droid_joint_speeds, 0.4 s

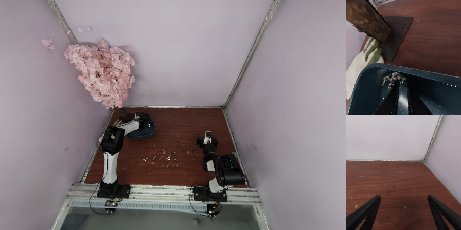R joints 3 89 11 68 10 -1, 363 -318 111, 97 -13 -22, -12 -99 7, 93. L joints -17 128 89 -31 -41 -24, 491 270 35, 43 53 -73, 35 -84 -41, 17. Camera -101 -86 930, 63 3 -77, 3 -100 -1

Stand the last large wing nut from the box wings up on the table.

[0.00, 0.00, 0.00, 0.00, 0.00, 0.00, 0.01, 0.00, 0.00, 0.00, 0.00, 0.00, 0.00, 0.83]
